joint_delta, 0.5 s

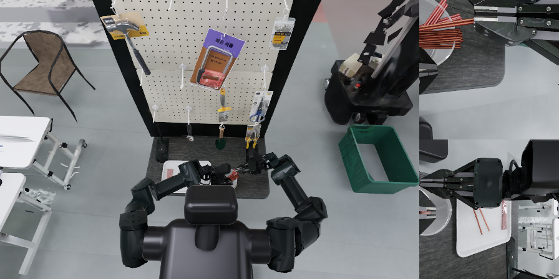R joints -28 -40 41 -75 -16 2 68, 471 -149 162, 1 82 -58, 100 -1 1, 3. L joints -42 18 -74 -76 20 24 -38, 422 -101 94, -1 -70 -71, -100 2 0, 4. Camera -160 -28 1394, 56 3 -83, 3 -100 -2

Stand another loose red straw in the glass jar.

R499548518575525458487521 L500500499499500499501496
